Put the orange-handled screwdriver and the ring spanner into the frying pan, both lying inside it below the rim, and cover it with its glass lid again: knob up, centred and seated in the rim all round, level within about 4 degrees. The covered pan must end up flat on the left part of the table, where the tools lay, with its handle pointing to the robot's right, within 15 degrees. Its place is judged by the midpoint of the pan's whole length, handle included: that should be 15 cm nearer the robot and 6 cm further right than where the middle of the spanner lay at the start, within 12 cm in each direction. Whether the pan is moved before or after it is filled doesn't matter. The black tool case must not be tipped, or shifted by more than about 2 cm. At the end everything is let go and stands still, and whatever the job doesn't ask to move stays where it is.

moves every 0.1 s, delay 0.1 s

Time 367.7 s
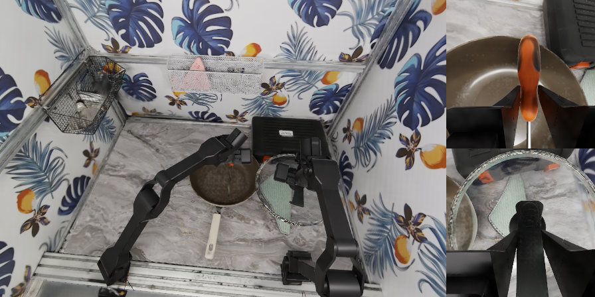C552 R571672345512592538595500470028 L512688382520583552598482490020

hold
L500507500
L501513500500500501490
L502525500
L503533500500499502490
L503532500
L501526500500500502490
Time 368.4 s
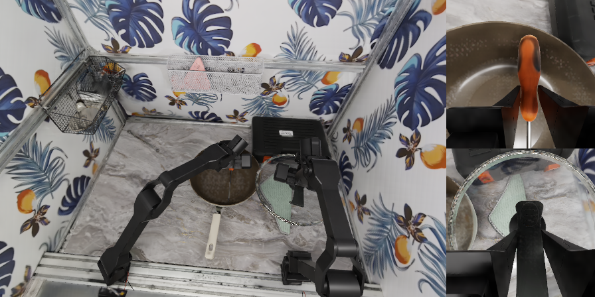C552 R571672345512592538595500470028 L512701382518584552598485491020

L501520500
L501516500
L500510500500500500524
L500503500500500500524
L500500499500500500523
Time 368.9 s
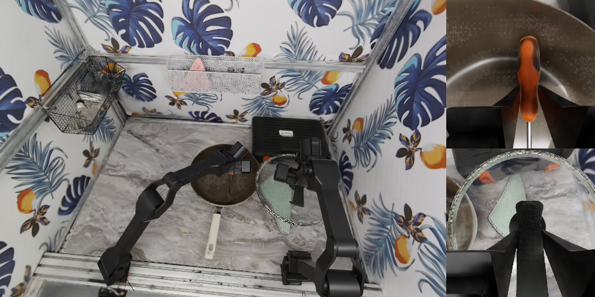C552 R571672345512592538595500470028 L512706382518584552598485491043

hold
hold
hold
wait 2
L497492501
L494482502
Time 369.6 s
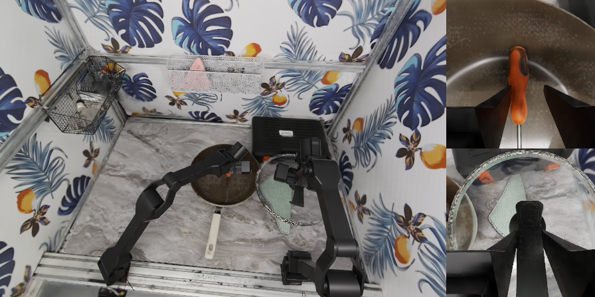C552 R571672345512592538595500470028 L512706382517584552598485491044

L484470505500498500492
L474461509500496500492
L458470514500490500500
L447481519500486499500
L439493521499483499500
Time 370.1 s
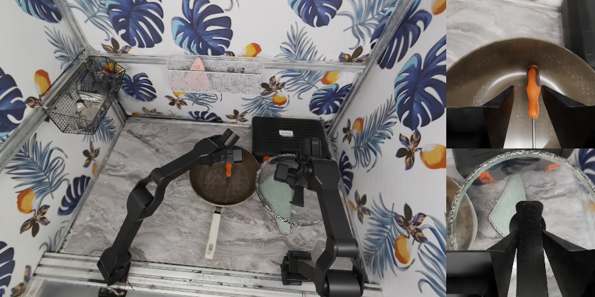C552 R571672345512592538595500470028 L497692388511584554599485502037

L437497523499481499500
L437498523499481500500
L438498522499481500500
L437500522499482500500
L437502522499482499500
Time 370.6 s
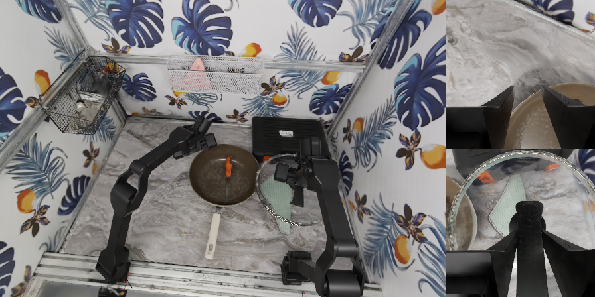C552 R571672345512592538595500470028 L466690400494584553593485534037

L438507522499482499500
L438509522500482499500
L439514522500483500500
L440518522500483500500
L440519522500483500500
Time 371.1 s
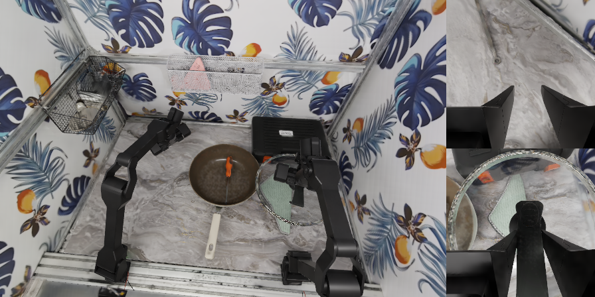C552 R571672345512592538595500469028 L435696411479585548578485560037

L441519521500483500500
L444518520499485499500
L446518519499485499500
L460513514500489500500
L474509510500493500500
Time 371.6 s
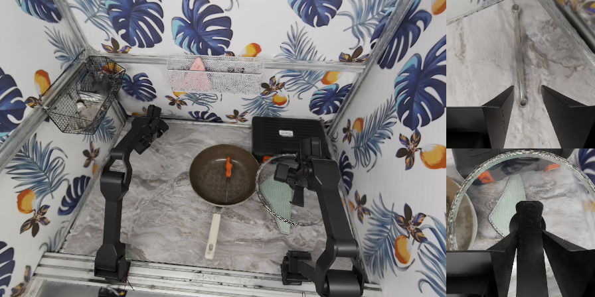C552 R571672345512592538595500469028 L408705422467585540559485579037

L489504505500497500500
L497500502
hold
hold
hold
